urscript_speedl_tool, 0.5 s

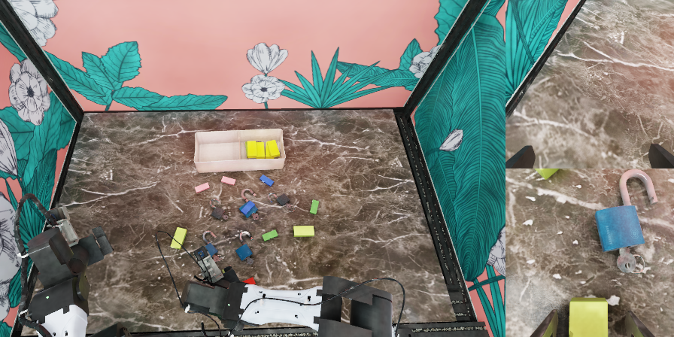R -96 905 174, -27 84 48, 85 -3 52, 54. L -416 782 244, -33 67 67, 90 0 44, 91. Camera 920, 0 87 49, 100 0 0

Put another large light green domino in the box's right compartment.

speedl(in_tool([0.001, 0.000, 0.001, 0.00, 0.00, 0.00]), a=5) # right
rq_move(111) # right
speedl(in_tool([0.000, 0.000, 0.000, 0.00, 0.00, 0.00]), a=5) # left
rq_move(0) # left
